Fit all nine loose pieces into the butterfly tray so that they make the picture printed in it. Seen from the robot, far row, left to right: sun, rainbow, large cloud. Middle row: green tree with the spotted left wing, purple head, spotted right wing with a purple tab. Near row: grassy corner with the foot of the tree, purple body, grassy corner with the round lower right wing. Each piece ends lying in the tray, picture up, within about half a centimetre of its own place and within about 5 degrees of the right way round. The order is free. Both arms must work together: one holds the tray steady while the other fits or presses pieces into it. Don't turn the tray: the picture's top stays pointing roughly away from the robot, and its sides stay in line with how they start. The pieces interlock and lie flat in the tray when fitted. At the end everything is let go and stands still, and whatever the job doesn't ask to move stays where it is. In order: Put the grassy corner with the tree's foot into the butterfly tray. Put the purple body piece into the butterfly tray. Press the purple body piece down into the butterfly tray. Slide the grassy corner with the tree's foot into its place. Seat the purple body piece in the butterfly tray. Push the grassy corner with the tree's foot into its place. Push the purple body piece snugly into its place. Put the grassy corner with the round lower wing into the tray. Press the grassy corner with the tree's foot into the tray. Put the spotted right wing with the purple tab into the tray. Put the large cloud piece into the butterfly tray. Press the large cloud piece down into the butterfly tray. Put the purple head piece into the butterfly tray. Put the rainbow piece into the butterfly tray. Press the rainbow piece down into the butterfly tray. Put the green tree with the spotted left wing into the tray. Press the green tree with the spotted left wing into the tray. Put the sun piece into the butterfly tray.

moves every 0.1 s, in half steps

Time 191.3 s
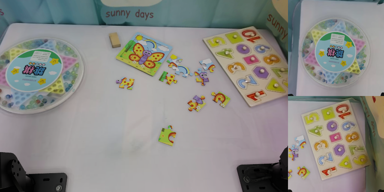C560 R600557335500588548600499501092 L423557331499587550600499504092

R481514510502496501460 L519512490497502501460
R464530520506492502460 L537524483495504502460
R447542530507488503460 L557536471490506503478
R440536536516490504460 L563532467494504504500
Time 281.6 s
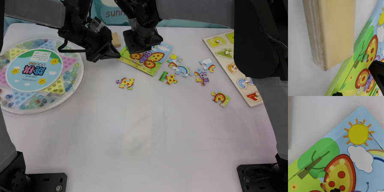C560 R502630368490594533594498533000 L486631363564574517572433517000

R490486494 L497510497
R492486493 L497510497
R493486495 L497510497
R493484495 L495510496
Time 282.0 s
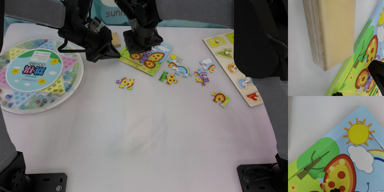C560 R502631368490594533594498533000 L486631363564574517572433517000

R493484497 L495510496
R493484497 L495510496
R493484497 L497508497
R494484498 L495510496
R494484498501486503500 L495510496
R494484500501470503500 L495510496
R495486502501458503500 L498510495
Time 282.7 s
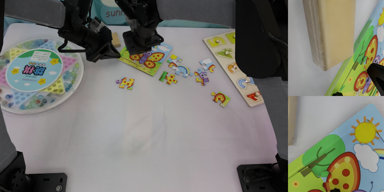C560 R501630367487594531591499541000 L486631363564574517572433517000

R495486507503452503500 L497510497
R498488510503450503500 L497510497
R501488513504450502500 L495510496
R501488513504462502500 L495510496
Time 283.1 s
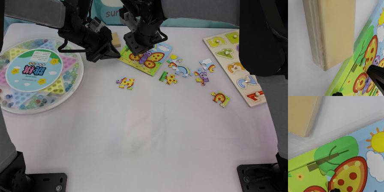C560 R501630367480594527580499560000 L486631363564574517572433517000

R498488510503476503500 L495510496
R499488508503488503500 L495510496
R499488508503494503500 L495510496
R500488511 L495510496
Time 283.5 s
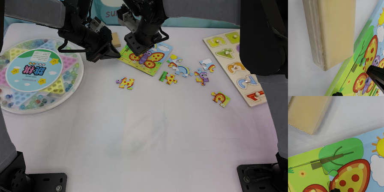C560 R501630367478594526575499566000 L486631363564574517572433517000

R502488512 L497510497
R502488512 L497510497
R503488510 L497510497
R500490506 L495510496
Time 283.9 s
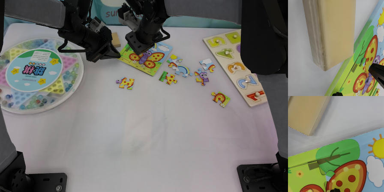C560 R501630368478594526575499566000 L486631363564574517572433517000

R497492503 L495510496
R497496501 L495510496
L495510496
L495510496
L497510497
R496504500 L497510497
R494508500 L497508497
R492512499 L495510496
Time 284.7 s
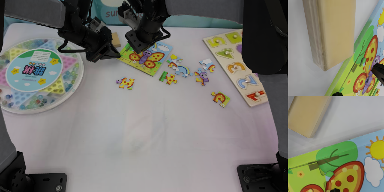C560 R501629368477593527575499566000 L486631363564574517572433517000

R490516498 L495510496
R492516499 L495510496
R496516498 L495510496
R497518497 L495510496
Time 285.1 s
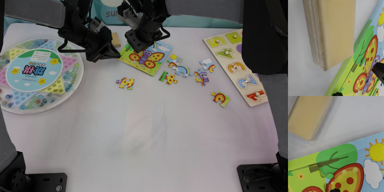C560 R500628369476593528575499566000 L486631363564574517572433517000

R497518497 L497510497
R497518497 L497510497
R498518495 L497510497
R500518496 L495510496
R499516497 L495510496
R499516497 L495510496
R500518496 L497510497
R501516498 L497510497
R503514499 L497510497
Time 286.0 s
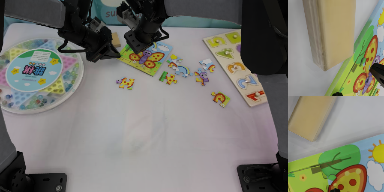C560 R500629368476593527574499567000 L486631363564574517572433517000

R502510501 L495508496
R502504501 L495510496
L495510496
L495510496
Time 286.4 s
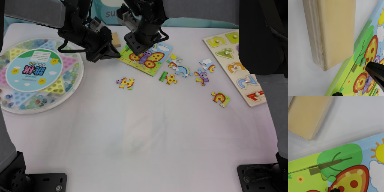C560 R500631368477594527575500566000 L486631363564574517572433517000

L497510497
L497510497
R497498503 L495510496
R491498505 L495510496
R487500505 L495510496
R486504503 L497510497
R493508495 L495510496
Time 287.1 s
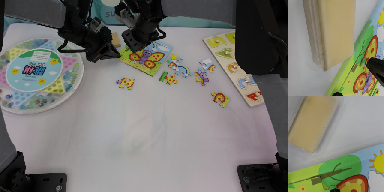C560 R498630370475592529575500566000 L486631363564574517572433517000

R499508491 L495510496
R506508490495500496500 L495510496
R508508490495500496500 L497510497
R506508490495500496500 L497510497
R508508490495500496500 L495510496
R506506491 L495508496
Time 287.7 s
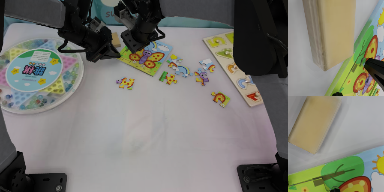C560 R497630370475593528575500566000 L486631363564574517572433517000

R505506493 L495510496
R504506495 L497510497
R502504496 L495510496
R502504496 L495510496
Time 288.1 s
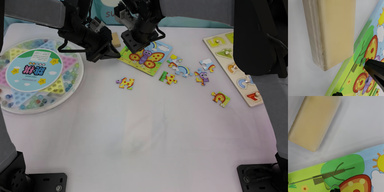C560 R498630370476593527575500566000 L486631363564574517572433517000

R502504496 L495510496
R502504496 L497510497
R501504498 L497510497
R501504498 L497508497
R501504498 L495510496
L495510496
L495510496
L495510496
L495510496
L495510496
L497510497
R500476500 L497510497
R497450501 L495510496
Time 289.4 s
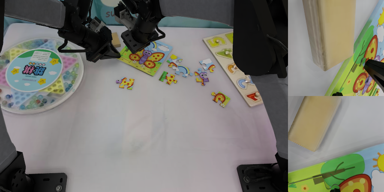C560 R498630369477594526575500566000 L486631363564574517572433517000

R509450493 L495510496
R519456486504504502500 L495510496
R526466483503518503500 L497510497
R526454485507534505500 L495510496
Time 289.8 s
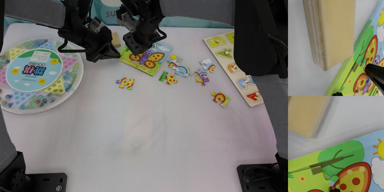C560 R501631367481595525578499563000 L486631363565574517572433517000

R520444489508544507500 L495510496
R516446487510550508500 L495510496
R516446487510552508500 L497510497
R519446486510554508500 L497510497
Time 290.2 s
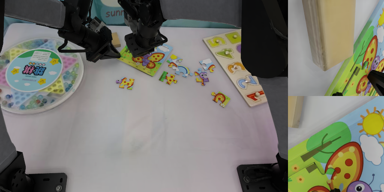C560 R503630364487595528590499544000 L487631363565574517572433517000

R522448488510556508500 L495510496
R527448492510558506500 L495510496
R531446493510560506500 L495510496
R533446494511560505500 L495510496
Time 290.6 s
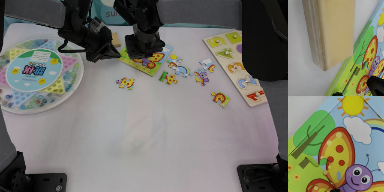C560 R505630361494595531598499520000 L487631363565574517572433517000

R536446491509558504500 L495510496
R536448491509558504500 L495510496
R535450493510558502500 L495510496
R529452497512558503500 L495510496
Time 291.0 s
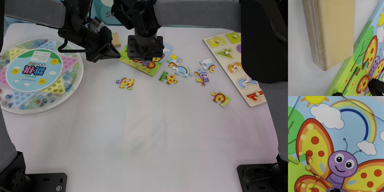C560 R508630359504595531600498494000 L487631363565574517572433517000

R525458497510558502500 L497510497
R521464502510558502500 L495510496
R516466509510544502500 L495510496
R518486509507532499500 L495510496
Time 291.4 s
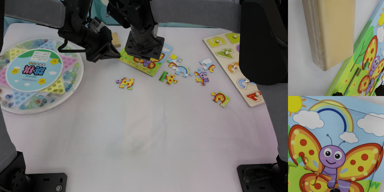C560 R509627358509594532596501470000 L487631363565574517572433517000

R519498506506522496500 L495510496
R516502509506516496500 L495510496
R511498509508512497500 L495510496
R511492511508508497500 L495510496
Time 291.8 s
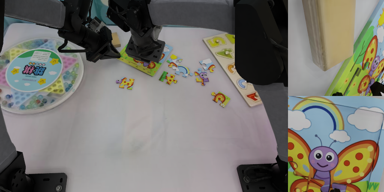C560 R510630357512595530593500464000 L487631363565574517572433517000

R509488510508506497500 L497510497
R509486510508504497500 L497510497
R509486510508504497500 L495510496
R509486510508502497500 L495510496
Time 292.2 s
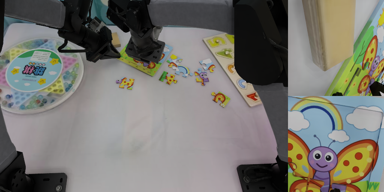C560 R510630358512594531593500462000 L487631363565574517572433517000

R509486510506502496500 L495510496
R507488509 L495510496
R506488507 L495510496
R504490506 L495510496
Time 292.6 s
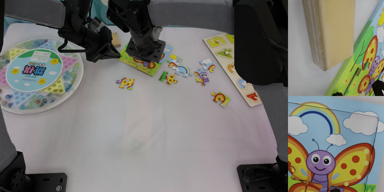C560 R511629358514594532592499462000 L487631363565574517572433517000

R502490505 L495510496
R500490504 L495510496
R499492502 L495510496
R499496502 L495510496
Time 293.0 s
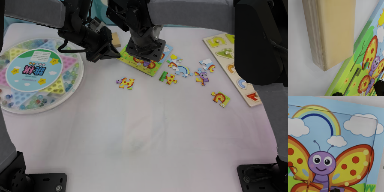C560 R511629359514593533592499462000 L487631363565574517572433517000

L495508496
L495510496
L495510496
R497480503504500506500 L495510496
R494462504507500509500 L497510497
R503464497505500509500 L497510497
R509466493505500509500 L495510496
R516472487506500507500 L495510496
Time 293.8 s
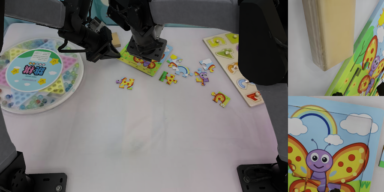C560 R512627357514593533592499462000 L487631363565574517572433517000

R515478491506500507500 L495510496
R508488497506500507500 L495510496
R501494503505500509500 L495510496
R500496504505500509500 L495510496
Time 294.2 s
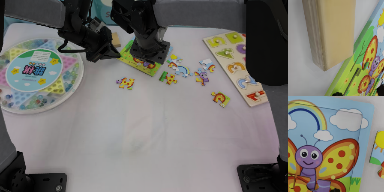C560 R514628356515594532592498462000 L487631363565574517572433517000

R500498504507500509500 L495510496
R500494504507500509500 L495510496
R500488506507500509500 L497510497
R496478509507500509500 L495510496
